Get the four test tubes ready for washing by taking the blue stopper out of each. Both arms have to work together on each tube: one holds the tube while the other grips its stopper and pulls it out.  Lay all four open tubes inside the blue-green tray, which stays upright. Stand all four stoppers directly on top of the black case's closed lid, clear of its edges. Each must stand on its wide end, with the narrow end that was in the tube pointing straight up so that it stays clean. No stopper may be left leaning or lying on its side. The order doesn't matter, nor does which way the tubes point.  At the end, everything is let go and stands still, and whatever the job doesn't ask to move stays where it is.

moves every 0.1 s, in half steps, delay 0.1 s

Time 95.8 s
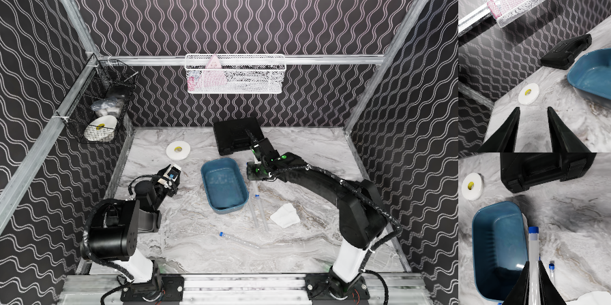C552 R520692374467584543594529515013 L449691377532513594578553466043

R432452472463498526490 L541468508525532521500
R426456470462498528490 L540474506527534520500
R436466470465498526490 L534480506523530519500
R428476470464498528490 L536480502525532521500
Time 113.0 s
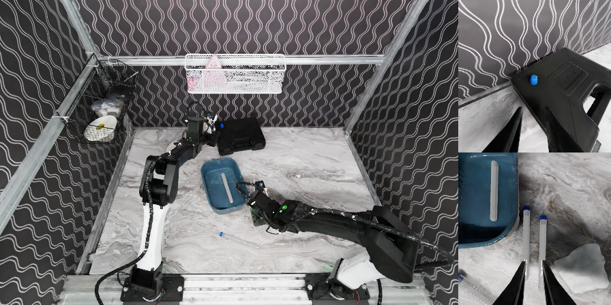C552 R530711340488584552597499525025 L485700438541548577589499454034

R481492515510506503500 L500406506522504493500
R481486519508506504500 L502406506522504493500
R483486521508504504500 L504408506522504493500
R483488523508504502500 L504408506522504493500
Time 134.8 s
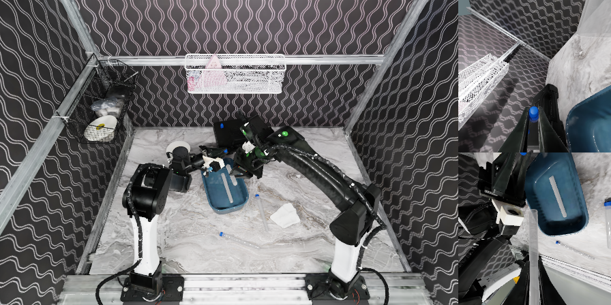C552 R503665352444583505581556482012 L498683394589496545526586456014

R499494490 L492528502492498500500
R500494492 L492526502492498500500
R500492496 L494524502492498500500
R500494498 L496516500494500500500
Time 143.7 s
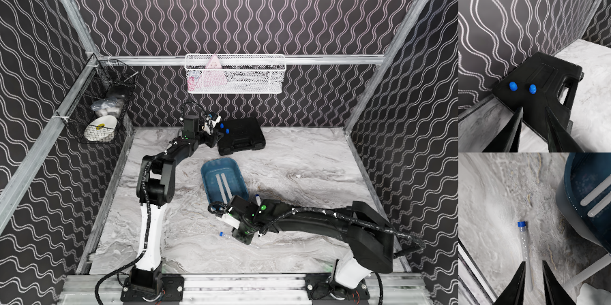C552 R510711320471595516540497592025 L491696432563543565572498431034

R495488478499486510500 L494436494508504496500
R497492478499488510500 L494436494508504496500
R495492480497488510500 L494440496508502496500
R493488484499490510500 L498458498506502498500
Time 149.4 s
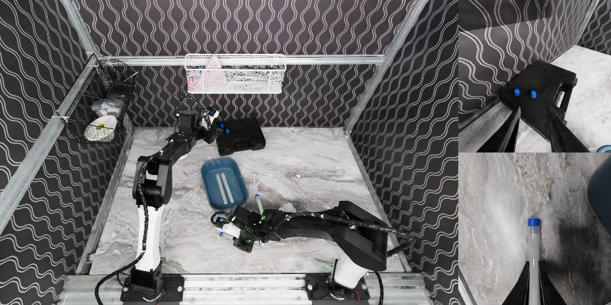C552 R509722316466593511532500595013 L490688431565539565571500429041

R497432510492506502490 L487500457519504511500
R489412521484512509490 L485474447529506514500
R489400525477516513490 L483444447541508516500
R491410523477518511490 L483438451541508514500
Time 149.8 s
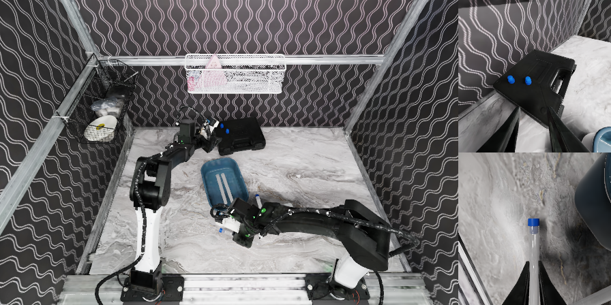C552 R508714320465593507535507593013 L488695422564541565568508427041

R497416518471520514490 L479438445545508515500
R503422512463522514490 L470448436547508519500
R507428512457526517490 L463460418547510521500
R507434516457528519490 L459458418549510523500
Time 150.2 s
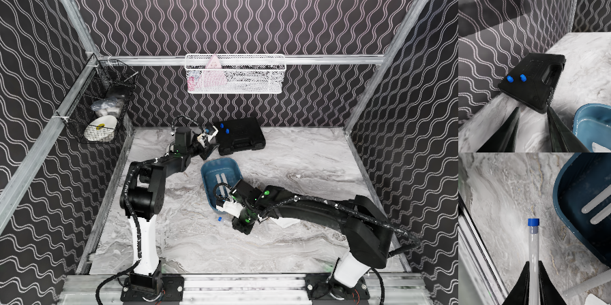C552 R507704325459591498545522587013 L485693411564536568563526427041

R506454502467520512490 L469454448541508518500
R502464500465518512490 L473454445543510518500
R498464506461522514490 L474456435543512518500
R494468506469518514490 L478468437533510514500
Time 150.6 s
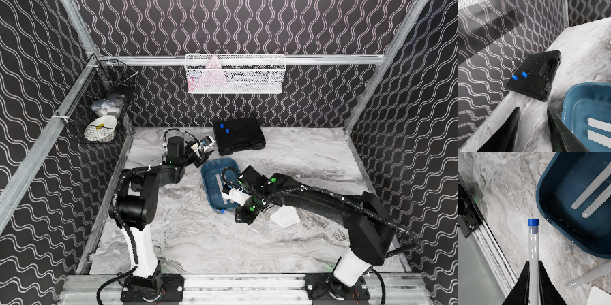C552 R509699327452587488551538577013 L480691402563531572557545431041

R491470519467520514490 L476466433537512516500
R481468521463522516490 L476464429541512518500
R479468517469516514490 L480472437533510514500
R472464530467520514490 L480470433535512514500
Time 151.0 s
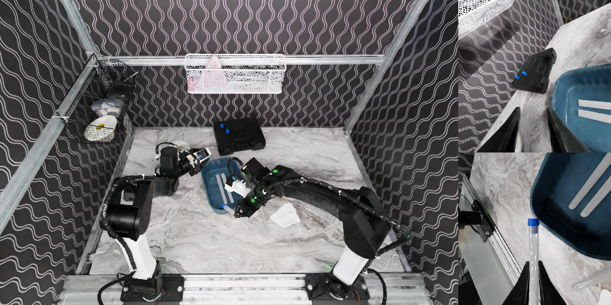C552 R508698332446582482557552564013 L476691392563526573550559436041

R464458536463522516490 L478468427541514518500
R449452551457526519490 L473476409543514522500
R445452555455528519490 L475474407545516523500
R458458535463520514490 L488472433537514516500
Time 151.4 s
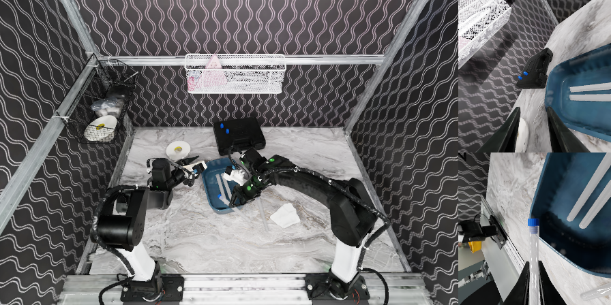C552 R501694341437574476559565548013 L471690382564521574541573445041

R458456533463518512490 L490472436537514516500
R456454535461520512490 L490476432535514518500
R460456532467518512490 L490484436529512514500
R468460530467518510490 L495484440529512514500
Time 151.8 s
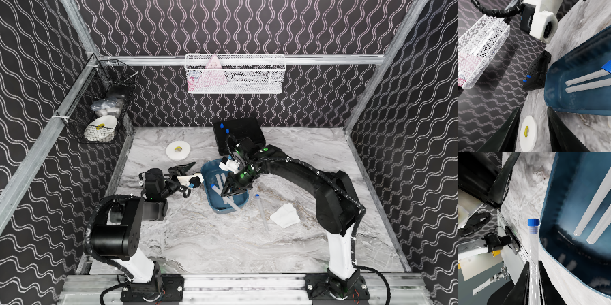C552 R494690348431566472558574533013 L469688373566515574532584455041

R473460526469516510490 L499486446527512514500
R472460528471516510490 L499490446525510513500
R475462523473514510490 L503488454523510513500
R481466517474512508490 L508490461521508511500
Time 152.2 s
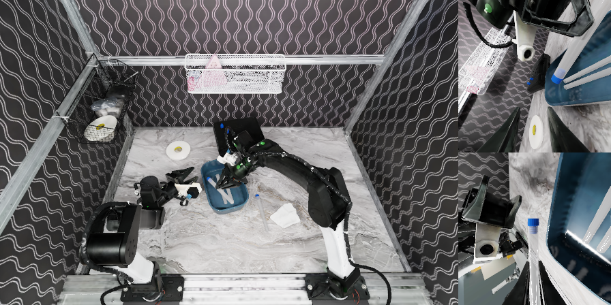C552 R490687353426560471557580520013 L469687368568511573524590464041

R483468513478510507490 L508492465517508509500
R487470511480508505490 L508496467514506507500
R490474509484506505490 L508496471510506505500
R490474509484506505490 L513496477508506504500
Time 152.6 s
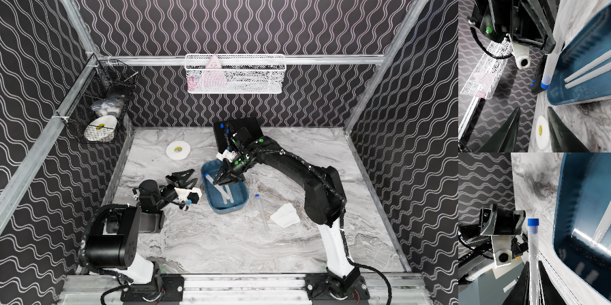C552 R487685356423557470556582512013 L469687366568508573519594471041

R492476508484506505490 L517496483506506502500
R493474510484508505490 L521498487504506502500
R492476508488506505490 L519502489
R494478504490504505490 L510506491
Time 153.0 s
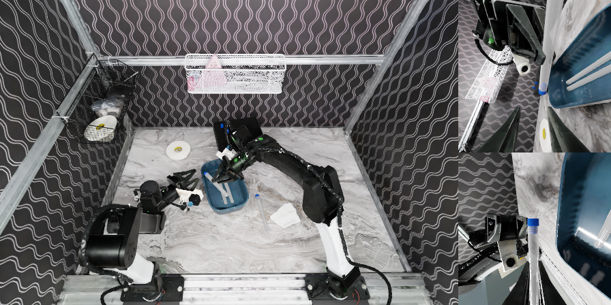C552 R487684357422554469556583506013 L472685365570507571517595474041

R494480504494502504490 L504506492
R496480504496502504490 L500506494
R496482504 L500506494
R496482504 L502506492
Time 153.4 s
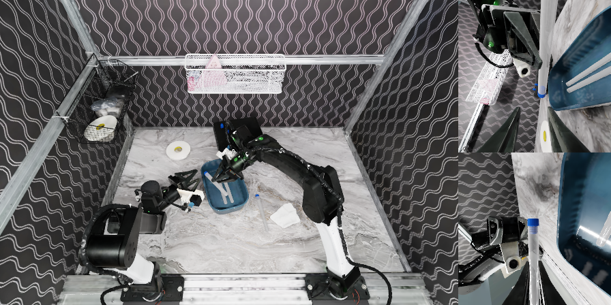C552 R486683357422554469555583504013 L472685365570507571517595474041

R496484502 L500506494
R498490502 L502506494
L500506494
L500506494
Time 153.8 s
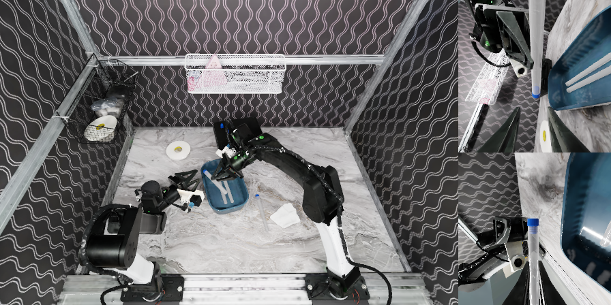C552 R486681358421552469554584503013 L472686365570507571517595474041

L500502496
hold
hold
hold
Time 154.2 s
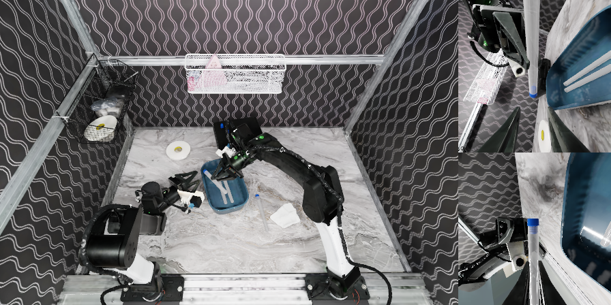C552 R486681358420552469554584503013 L472687364570508571517595473041

hold
L513498509
L523498515
L525496521
L522496527
L514496529
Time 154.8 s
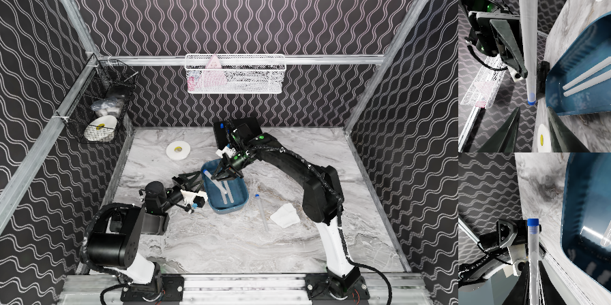C552 R486681358421552469554584503013 L476687365571508570517595472041

L513498525
L513498523
L513498523
L513498525
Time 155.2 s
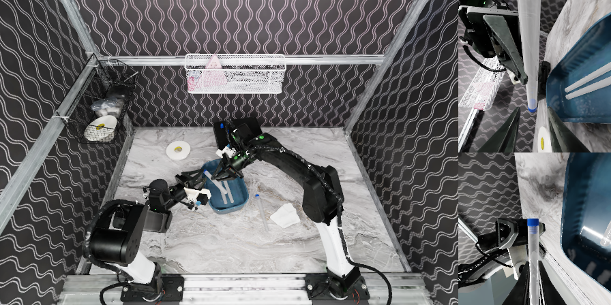C552 R486681358421552469554584503013 L478687367571508570517595472041

L511498523
L507496520
L503496516
L501498512
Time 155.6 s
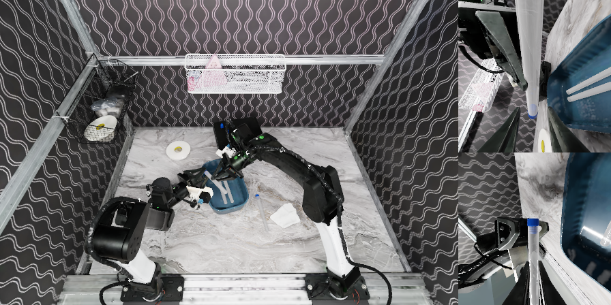C552 R486681358421552469554584503013 L479687368571508570517595473041

L501498512
L500498508
L502498506
hold
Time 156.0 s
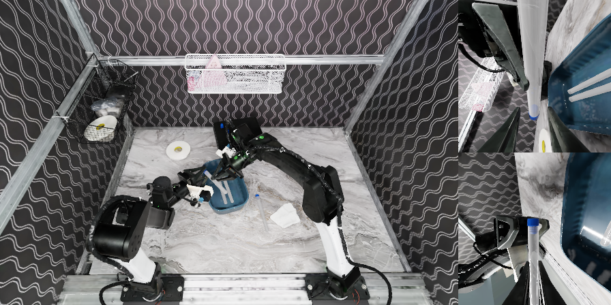C552 R486681358421552469554584503013 L479687369570508571517595473041

hold
hold
hold
L500500500500500500469
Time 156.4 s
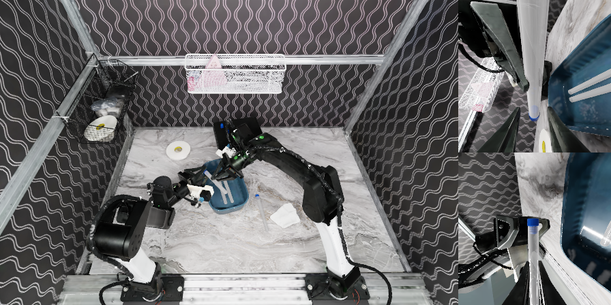C552 R486681358421552469554584503013 L480687370570508571517595473041

L500500500500500500469
L500500500500500500483
hold
hold
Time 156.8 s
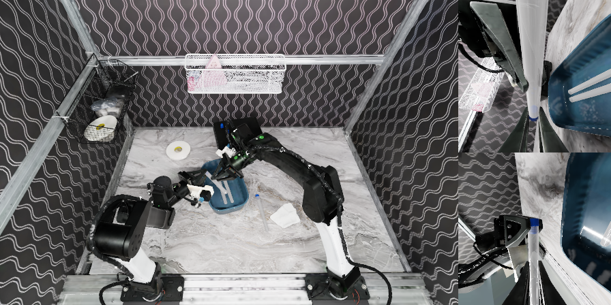C552 R486681358421552469554584503013 L480687370570508571517595473014

hold
R501494488494498500490 L486506509498492500507
R502490474488494501490 L473512518496484502500
R508484463482492501490 L455518525492474502500
R513476455476492501490 L438526532490466505500
R517470449472490504490 L424532534488460505500
R523466443466490502490 L410538537486454507500
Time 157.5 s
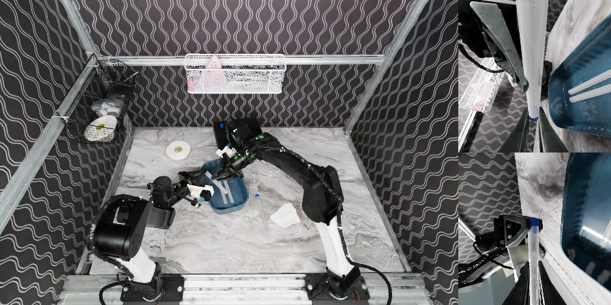C552 R486681358421552468554584504013 L480686370570507571517595473014

R524464436464488502490 L400542540484448507500
R526462432460488502490 L390548540480444507500
R533474442467490492490 L387550559472446502500
R541486456475494483490 L382552575466446496500
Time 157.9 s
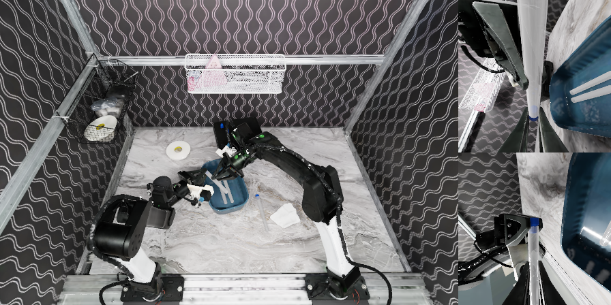C552 R486680358421552467553585505013 L480686370570506571518595474014

R539486452475494481490 L384552575466446496500
R541506454480496471490 L395556594459446490500
R541510444474496471490 L395562584460444494500
R541510442471496476490 L392562576464444496500
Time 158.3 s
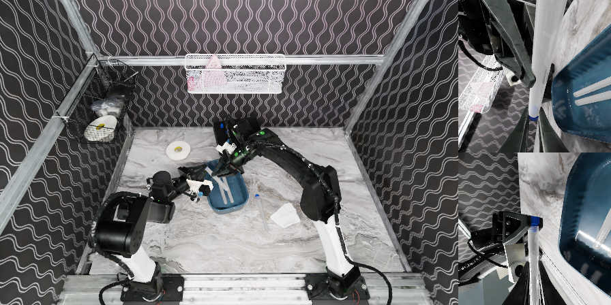C552 R487680362422557473556582511013 L480685375572507569521593468014

R538522438476496467490 L397558588457442492500
R538518436474496469490 L395556584462442494500
R536516432470496472490 L392552580466442496500
R536526430474496465490 L401548592463442492500
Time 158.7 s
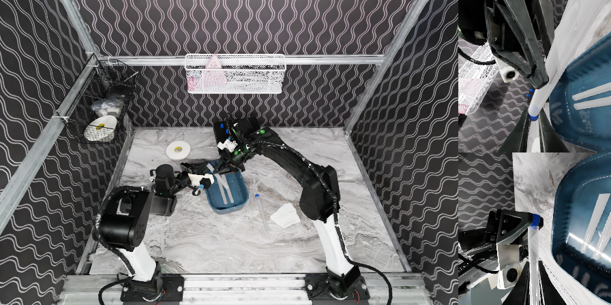C552 R489682363425562476561578513013 L478688381569513571526588459014

R531536448488498459490 L430534604463452486500
R515524477504498472490 L484518567473480486500
R510526501516500471490 L513518555471492482500
R511536515524500467490 L523526553465496478500
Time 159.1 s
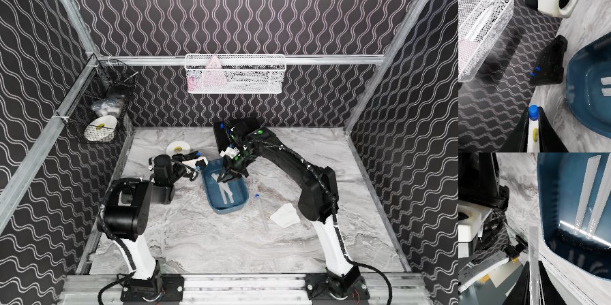C552 R492685357436572472573568509013 L470689395554518582540581456014

R513540525532502462490 L532526566460496472500
R514544527534500460490 L536524570458496470500
R518542529536502458490 L536528566456496470500
R520538537538502458490 L536530562454498471500
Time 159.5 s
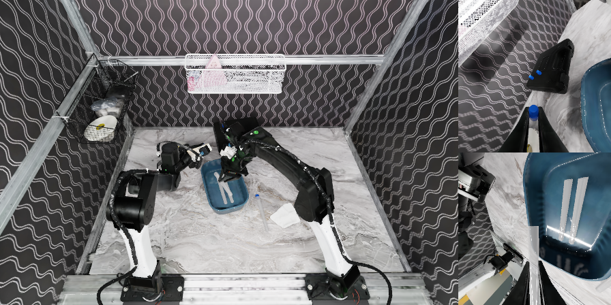C552 R493690362449585485583553519013 L476688408556521580550568447014

R524536539537502456490 L537532558454496471500
R524532541539502456490 L537534554452496471500
R526530541539502456490 L541534552452496471500
R530528538539504456490 L539536550452496473500
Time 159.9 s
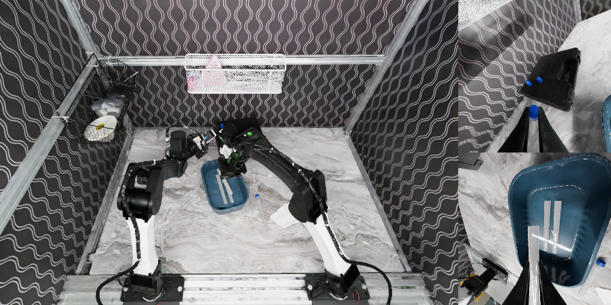C552 R495695368466594502591533526013 L482689420559526577560550437014

R530528540539504456490 L539538546452496473500
R529528542540504458490 L538540542452496473500
R527540547542504458490 L540544538452496473500
R527548549544504459490 L540548534452496475500
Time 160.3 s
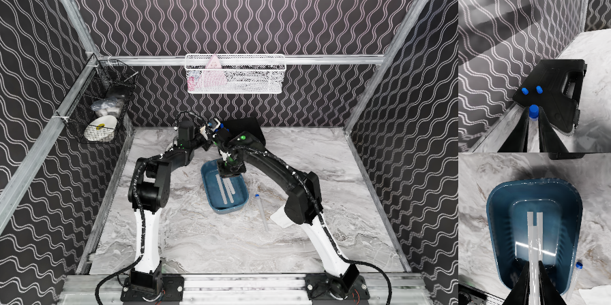C552 R499700373484597518595510529013 L489690430561530573567529432014

R523564543538504466490 L535554524457496476500
R518568535532502472490 L531556514461498480500
R510548529527502480490 L522552505467498486500
R502536526523502489490 L516546503475500489500
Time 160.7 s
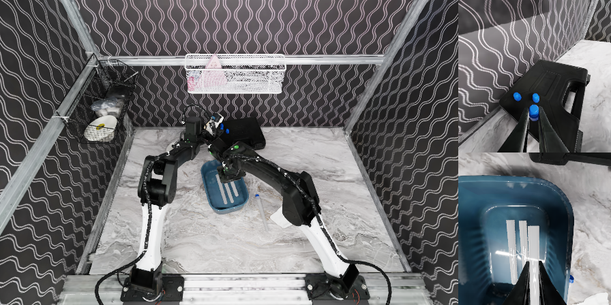C552 R503711377499595530595492529013 L494695435562535570572511431014

R497530520520502493490 L512538499481502491500
R499534512514502493490 L510534499486502493500
R498530508512500493490 L510530499488502495500
R498522506510500495490 L510524497490504497500
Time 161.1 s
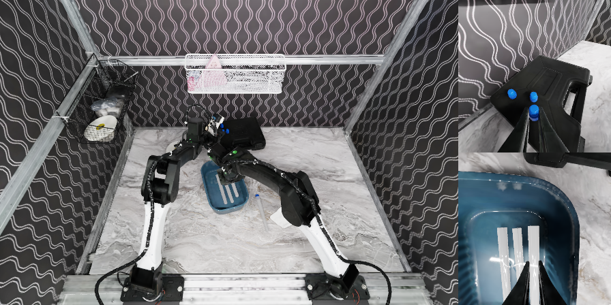C552 R503715379501594535595489528013 L494699436562538569573503432014

R498522502508500496490 L510522495492504498500
R500524500506500496490 L510522495494506498500
R500524498506500496490 L510526493494506498500
R502528498506500494490 L508528496494506498500
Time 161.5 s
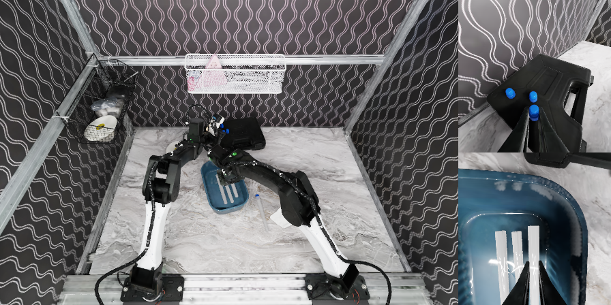C552 R502717380500593536595489528013 L495701436562538568574502432014

R502524498506502494490 L508524494496506498500
R500518498506502494490 L508516494498506500500
R500514498506502494490 L508510494
R502512496504502494490 L508510496
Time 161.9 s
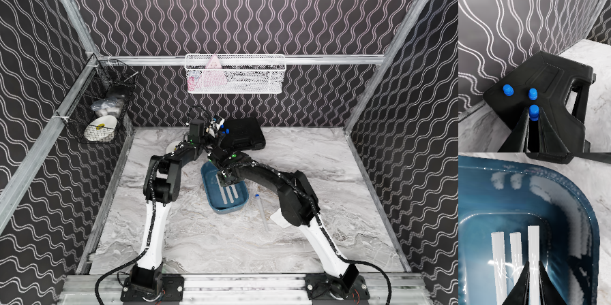C552 R502719380501593537595488528013 L495703436562539568574500432014

R502510496504502496490 L508508496
R502508496504502496490 L508508496
R502506496 L506508496
L504504496
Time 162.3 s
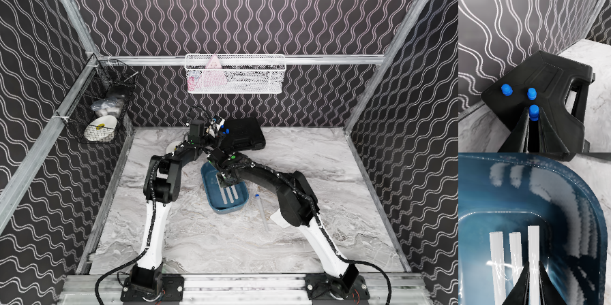C552 R502720379502593538595486529013 L496704436563539567573500431014

L504502498
hold
hold
hold
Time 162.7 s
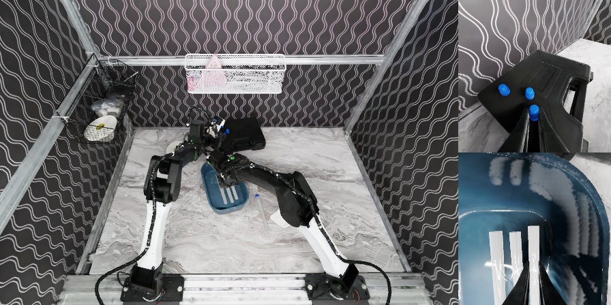C552 R502720379503592538595485528013 L496704435564539566572500430014

hold
R502500500500500500514 L500500500498498500521
R500500500500500500514 L500500500498498500521
R500498500500500500511 L498500500498498500513
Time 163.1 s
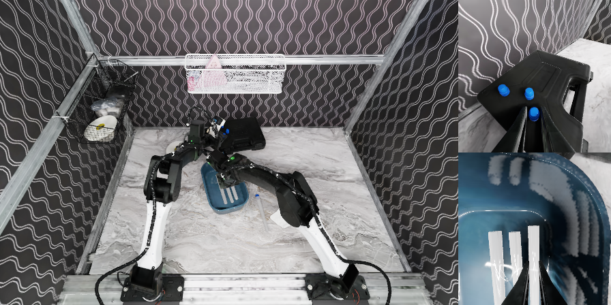C552 R503721379503592538595485528025 L496704435564539566572500430034

hold
L496502502
hold
R500468500 L496502502
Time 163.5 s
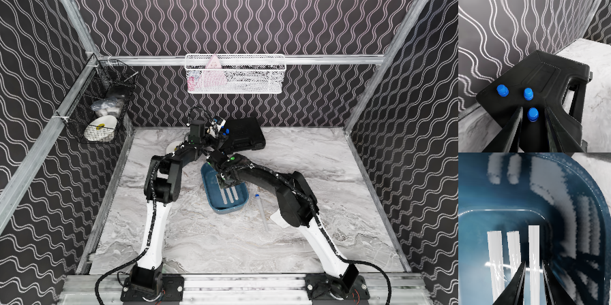C552 R503721379503592538595485528025 L496703435564539566572500430035

R502438498 L496502500
R502424496 L496502500
R508408496504498502500 L496502500
R518400493504498500500
